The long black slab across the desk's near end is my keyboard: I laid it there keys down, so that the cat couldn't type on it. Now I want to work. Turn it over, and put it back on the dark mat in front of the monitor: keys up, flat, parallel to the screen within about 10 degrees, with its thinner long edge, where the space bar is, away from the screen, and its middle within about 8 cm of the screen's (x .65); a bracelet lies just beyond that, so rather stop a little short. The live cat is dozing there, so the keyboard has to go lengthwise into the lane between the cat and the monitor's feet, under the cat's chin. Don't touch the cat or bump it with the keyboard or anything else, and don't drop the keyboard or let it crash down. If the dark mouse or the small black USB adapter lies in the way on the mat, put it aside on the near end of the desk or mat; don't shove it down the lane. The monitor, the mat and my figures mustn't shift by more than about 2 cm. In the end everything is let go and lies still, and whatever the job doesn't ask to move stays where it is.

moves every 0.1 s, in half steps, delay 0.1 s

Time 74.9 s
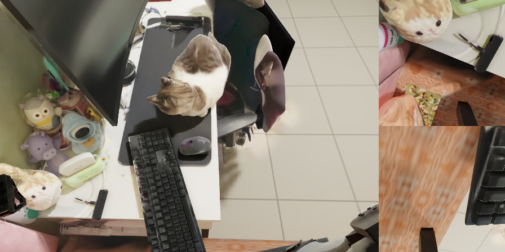C557 R499650237495598517464483592094 L403619283493598517594501534036

R491496517510500505500
R495498510506500504500
R498498506
hold
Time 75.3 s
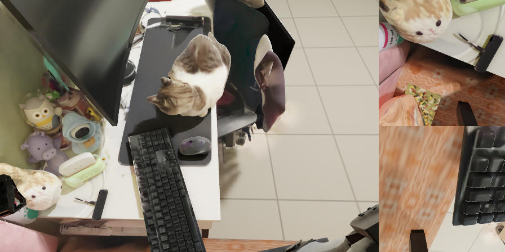C557 R497649240492597523464476590094 L403619283493598517594501534036

hold
hold
hold
R496514500500502500460
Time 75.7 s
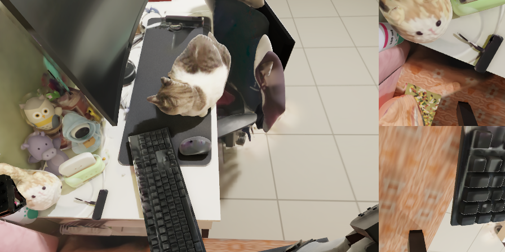C557 R497649240491597523464475590094 L403619283493598517594501534036

R492526503500504500460
R488538507500504500460
R489546509500506498460
R489550511500506498460
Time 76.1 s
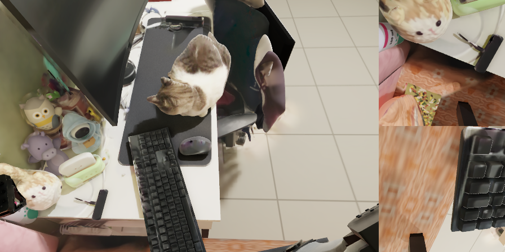C557 R496652240491597523466475591036 L403619283493598517594501534036

R484548507500504500480
R482554507498504500500
R481558509
R481564509498504500500
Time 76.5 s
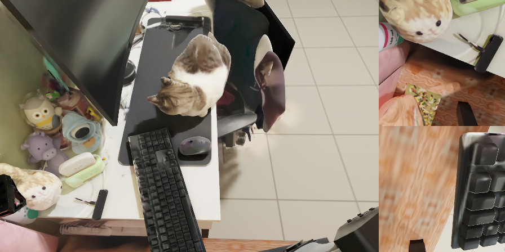C557 R494658242493597524468475592002 L403619283493598517594501534036

R481564509498504500500
R479560509498504502500
R479554513
R485538515
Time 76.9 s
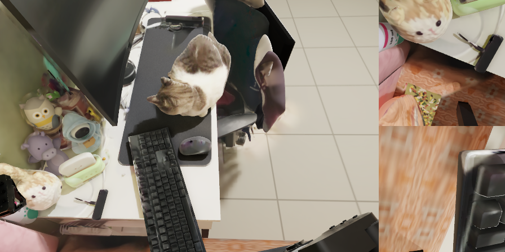C557 R491667244494597524471475592002 L403619283493598517594501534036

R491526517
R490514523
R488510529
R488506533
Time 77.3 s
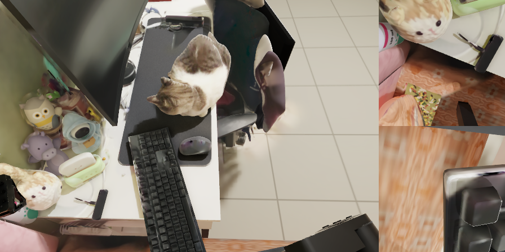C557 R488669246492597523472475593002 L403619283493598517594501534036

R481502543
R475496552508502499500
R470490562512504503500
R477494570516502505500
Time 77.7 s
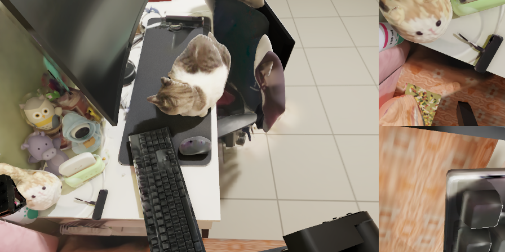C557 R487669247495599515469484594001 L403619283493598517594501534036

R485498571518500505500
R485500573522498504500
R483500579524500506500
R484502587526502506500
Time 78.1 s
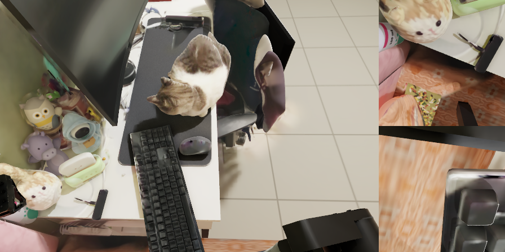C557 R486668249496599511468489594001 L403619283493598517594501534036

R480502590528504506500
R480502594530506506500
R478502594533506508500
R477504598533506508500
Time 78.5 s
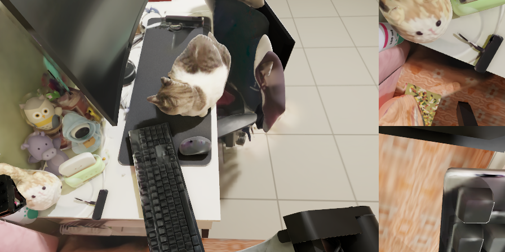C557 R486668252497600508467492594001 L403619283493598517594501534036

R475504602535506508500
R471504606535506508500
R469506608537506508500
R462506613539510509500
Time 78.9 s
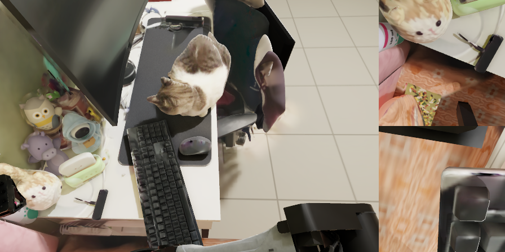C557 R485668255497600505466494594001 L403619283493598517594501534036

R456508615541512509500
R500500500500500500505
R500500500
R502500498
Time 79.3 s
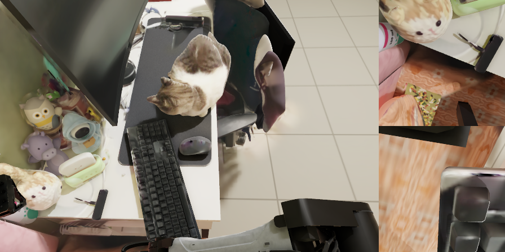C557 R485667256499600503466496594001 L403619283493598517594501534036

hold
hold
hold
hold
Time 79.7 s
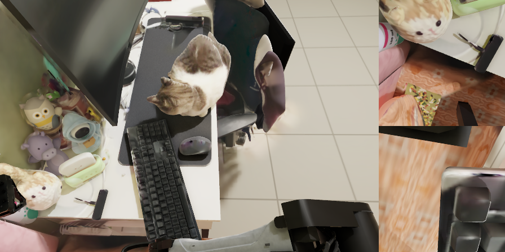C557 R485667256499600504466495594002 L403619283493598517594501534036

hold
hold
hold
hold
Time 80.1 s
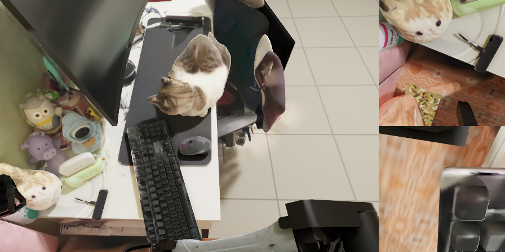C557 R485667256497600505467494594002 L403619283493598517594501534036

hold
R509498481502500500500
R512498465504500500500
R512496463
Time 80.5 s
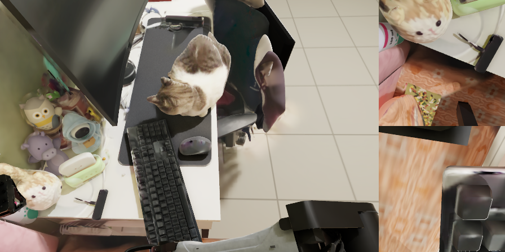C557 R485667256497600506467493594002 L403619283493598517594501534036

R508498473512506503500
R511500485520512505500
R511502489527514508500
R508504493529516510500
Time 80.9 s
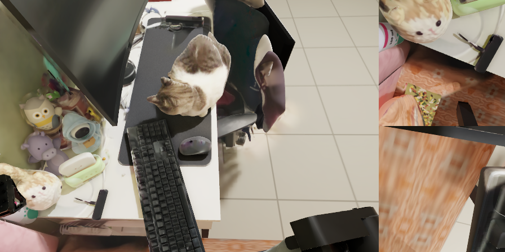C557 R487667249495599513466486593002 L403619283493598517594501534036

R498506506521514509500
R493508515513512507500
R493512521508508503500
R495516520506506500500
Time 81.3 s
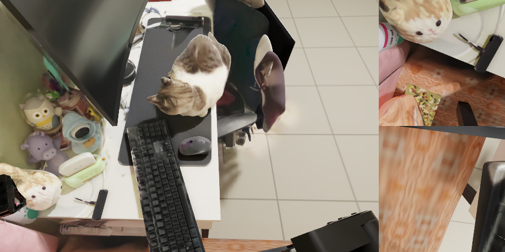C557 R488668248492597522471476593002 L403619283493598517594501534036

R495520520
R495518516
R499518512
R501514508
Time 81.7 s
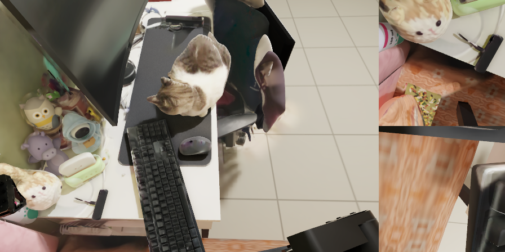C557 R487669250491597524473475593002 L403619283493598517594501534036

R503512508
R503512508
R505512510
R503510508
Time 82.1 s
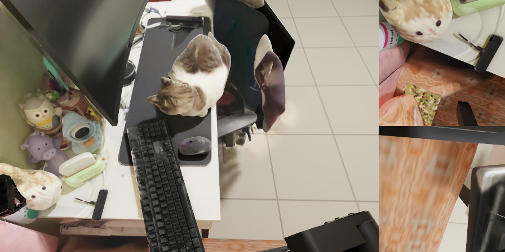C557 R487669250491597524473475593002 L403619283493598517594501534036

R502506504
hold
hold
hold
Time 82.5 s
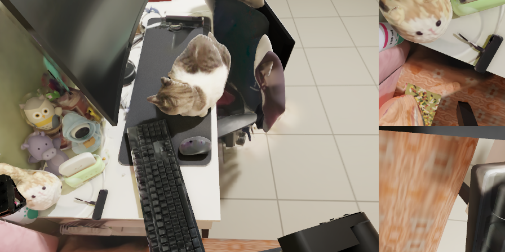C557 R487670251493597525474474593002 L403619283493598517594501534036

R497502510
R493504521
R494504522
R495504520
R491502521
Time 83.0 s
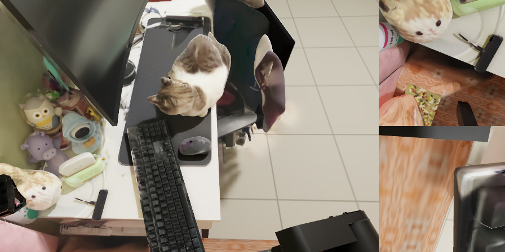C557 R486671254493597525474474593002 L403619283493598517594501534036

R486498527
R480496529
R475492540
R469488550506500504500
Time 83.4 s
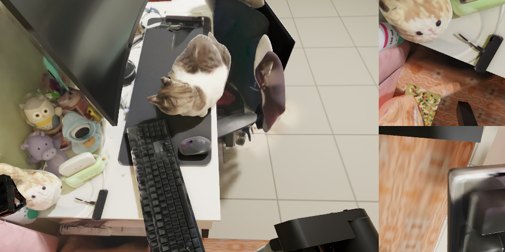C557 R486671255494598521473478594002 L403619283493598517594501534036

R464484563512500505500
R465482569517500509500
R467482570519498511500
R466480566519498511500
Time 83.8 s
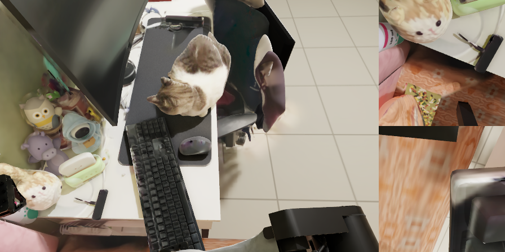C557 R485672258498599516471484594001 L403619283493598517594501534036

R464480567519500511500
R456480567519504513500
R449480570519506513500
R439478572519510515500
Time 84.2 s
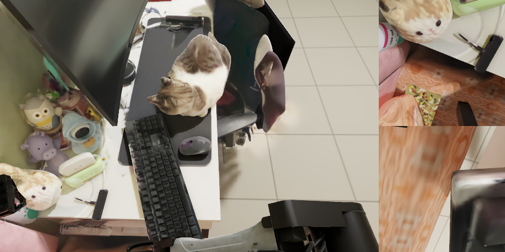C557 R485672263499599516470485594001 L403619283493598517594501534036

R433476575519514515500
R431476573521516515500
R437474569521514515500
R444476564521512513500
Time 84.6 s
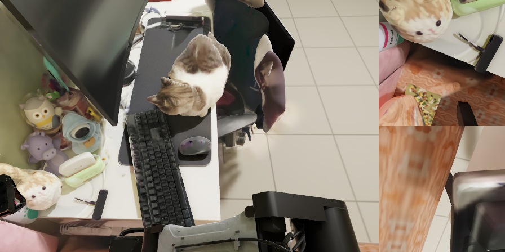C557 R481672267499599515473485595001 L403619283493598517594501534036

R454476557519510513500
R456476555519510513500
R456476555519510513500
R454476557519510515500
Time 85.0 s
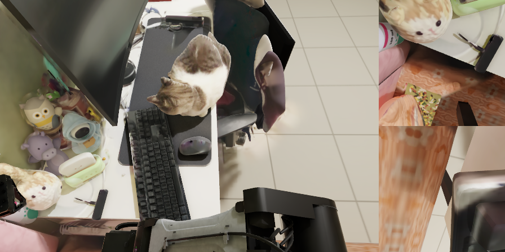C557 R478672270500599516476485596001 L403619283493598517594501534036

R452476559519512515500
R452476559521512515500
R456478555521510515500
R461478551521508515500
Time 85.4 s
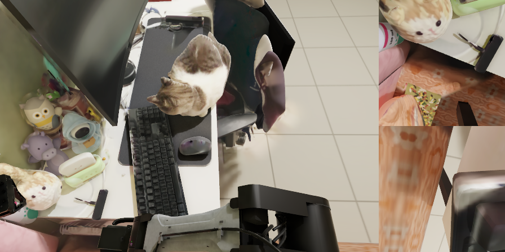C557 R476672272501599516478485596001 L403619283493598517594501534036

R465478548519508515500
R465478548519508515500
R465478548519508515500
R465478548519508515500
R463478549519508515500
R465478546519508515500
R465478546519508515500
R457474543519508515500
R448472538521510513500
R439468548521514513500
R434466559519514515500
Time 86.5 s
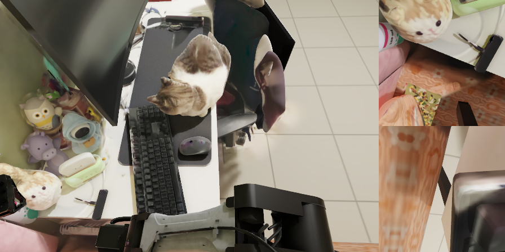C557 R475672272502599516479485597001 L403619283493598517594501534036

R437466569519516517500
R445468576519518515500
R451470580519518511500
R453472581517518509500
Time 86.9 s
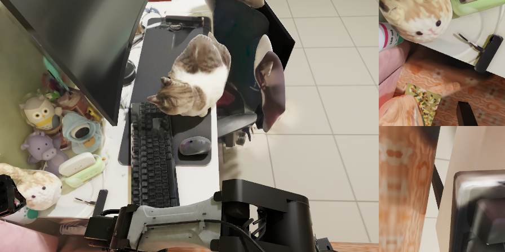C557 R468670276501599517485483597001 L403619283493598517594501534036

R462474585517516509500
R468474590519514511500
R474476592519510509500
R474478594519508509500
